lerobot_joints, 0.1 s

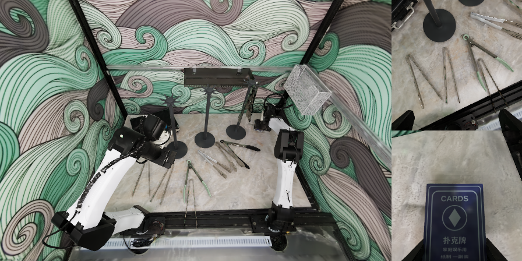R joints -9 142 115 -30 4 5, 597 -407 34, 54 -15 -83, -25 -97 1, 60. L joints -29 69 91 -89 -2 -4, 199 199 298, 36 -16 -92, -41 -91 0, 94. Camera -147 74 865, 65 -2 -76, -2 -100 1
{"right_j1.pos": -8.8, "right_j2.pos": 141.6, "right_j3.pos": 114.6, "right_j4.pos": -29.7, "right_j5.pos": 4.0, "right_j6.pos": 4.5, "right_grip.pos": 64, "left_j1.pos": -28.7, "left_j2.pos": 69.2, "left_j3.pos": 91.1, "left_j4.pos": -88.8, "left_j5.pos": -1.8, "left_j6.pos": -4.2, "left_grip.pos": 100}

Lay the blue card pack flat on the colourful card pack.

{"right_j1.pos": -8.2, "right_j2.pos": 142.0, "right_j3.pos": 113.1, "right_j4.pos": -26.1, "right_j5.pos": 4.1, "right_j6.pos": 5.8, "right_grip.pos": 51, "left_j1.pos": -28.7, "left_j2.pos": 69.2, "left_j3.pos": 91.1, "left_j4.pos": -88.8, "left_j5.pos": -1.8, "left_j6.pos": -4.2, "left_grip.pos": 100}
